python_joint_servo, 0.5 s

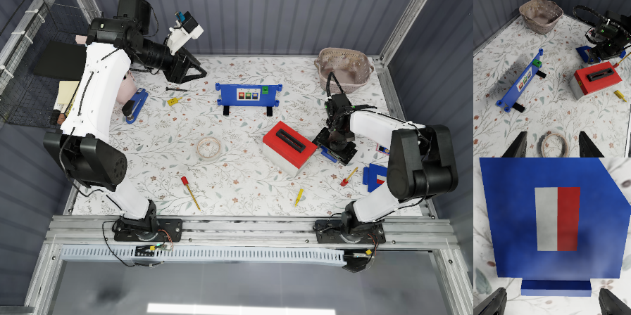R joints 9 88 49 -46 6 51, 258 -279 27, 11 -8 -99, -66 -75 -1, 79. L joints -8 93 107 -72 45 39, 343 135 328, 28 -75 -60, -89 -44 13, 44. Camera -196 23 840, 47 2 -88, 1 -100 -1
right.servo_j([0.164, 1.532, 0.848, -0.799, 0.105, 0.883])
right.gripper.move(0.079)
left.servo_j([-0.146, 1.625, 1.871, -1.255, 0.787, 0.677])
left.gripper.move(0.044)

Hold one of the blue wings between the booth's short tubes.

right.servo_j([0.155, 1.557, 0.832, -0.780, 0.100, 0.866])
right.gripper.move(0.080)
